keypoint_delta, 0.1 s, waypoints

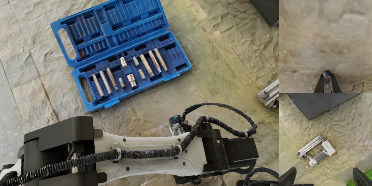R 485 394 268, 3 87 48, 100 -1 -5, 94. L 94 703 64, -1 100 0, 95 1 32, 10. Camera 716, -4 94 35, 100 4 0

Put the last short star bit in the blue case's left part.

R500500500 L495433506490500498510500505
